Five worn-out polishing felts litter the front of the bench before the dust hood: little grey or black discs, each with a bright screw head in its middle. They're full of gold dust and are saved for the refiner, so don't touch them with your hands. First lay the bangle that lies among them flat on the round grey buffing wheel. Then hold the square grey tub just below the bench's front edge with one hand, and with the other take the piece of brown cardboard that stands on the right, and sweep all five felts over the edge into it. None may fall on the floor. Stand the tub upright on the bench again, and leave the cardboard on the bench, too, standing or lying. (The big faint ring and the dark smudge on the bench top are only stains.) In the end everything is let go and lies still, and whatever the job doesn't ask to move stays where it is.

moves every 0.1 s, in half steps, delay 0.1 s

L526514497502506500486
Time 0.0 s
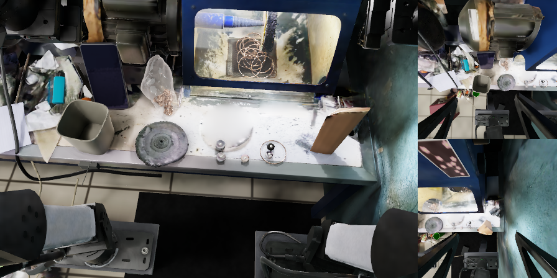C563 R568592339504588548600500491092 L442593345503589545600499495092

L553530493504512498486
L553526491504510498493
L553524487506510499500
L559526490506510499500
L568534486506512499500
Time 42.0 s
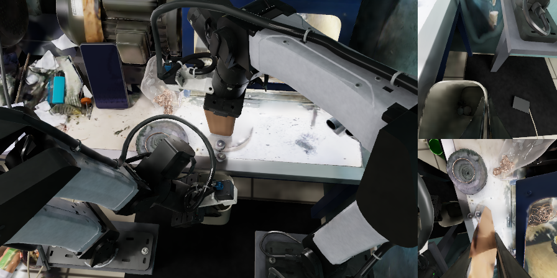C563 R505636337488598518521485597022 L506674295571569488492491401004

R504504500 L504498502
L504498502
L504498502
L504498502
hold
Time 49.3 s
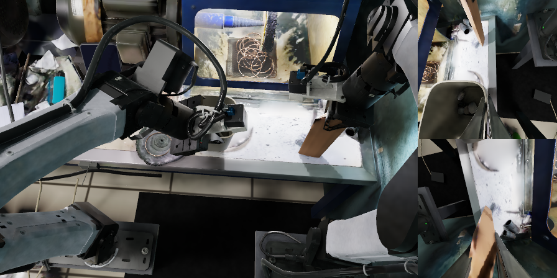C563 R557637328483598504523500597022 L506641324565576507493515401004

R518500520 L500544484480506498497
R518500522 L498540478480504498497
R518500522 L499532474480504496497
R518500520 L497534466478504498497
R516500518 L496540461476504498497
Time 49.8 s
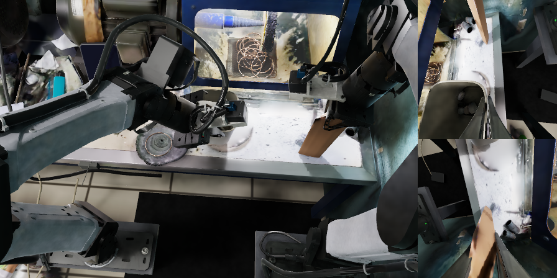C563 R557637329483598504523501597022 L507644328565576508491518402004

R513500511 L496544459476502498497
R511500511 L494548457474502498497
R509500507 L489552451472502499497
R508500505 L487554445470502501497
R506500501 L485552442470502501497
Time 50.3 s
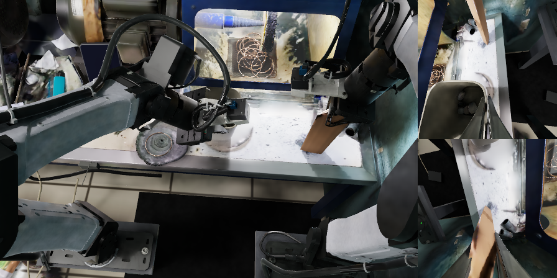C563 R559637331484599505523499597022 L509644330566574510491521403004

L485548444470502501497
L485548444470502501497
L485548444470502501497
L485548444470502501497
L489538451474502501497
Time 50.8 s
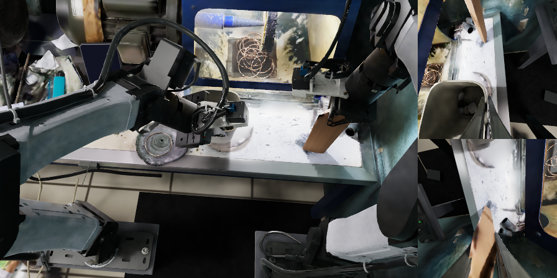C563 R559637331485599505523499597022 L508647328566575507490518402004

L493524467480500500497
L498510482488498499497
L497506490494498499497
L499504494
L498500498
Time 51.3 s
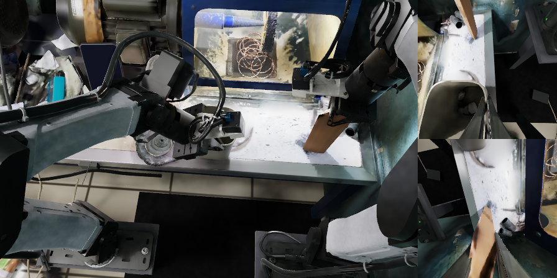C563 R559637331485599505523499597022 L507650323566575500490509401004

hold
R498500500500500500540 L498500500500498502540
R498500500500500500540 L498500500500498502540
R498500500500500500535 L500500500500500500525
R498500500500500502508
hold
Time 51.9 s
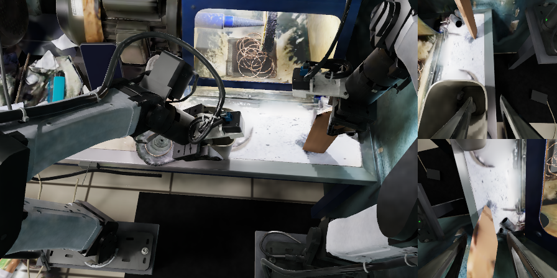C563 R560637331485599505523499597066 L507651323566575499491507401044

hold
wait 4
R496474498512500497500 L502476504511500495500
R496446496525500494500 L502454504517500490500
R495416487539500492500 L501434506523500486500
R494398481549500489500 L500428504525500486500
